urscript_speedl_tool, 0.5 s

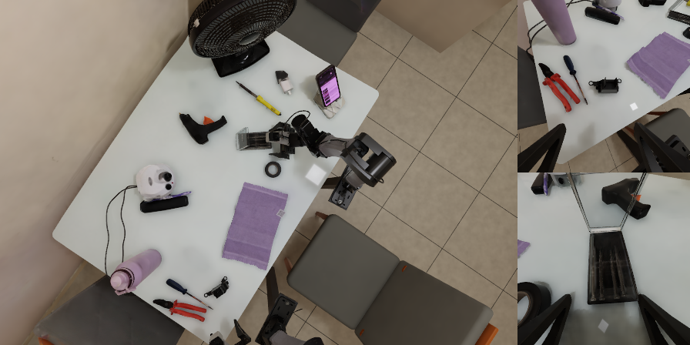R 49 1208 180, -80 60 -1, 0 1 100, 91. L -123 1080 -496, -36 71 61, 85 -1 53, 91. Camera 1227, 0 100 5, 100 0 0

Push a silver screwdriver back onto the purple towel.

speedl(in_tool([-0.003, -0.002, 0.000, 0.01, -0.01, 0.01]), a=5) # right
rq_move(0) # right
speedl(in_tool([0.000, 0.000, 0.000, 0.00, 0.00, 0.00]), a=5) # left
rq_move(1) # left
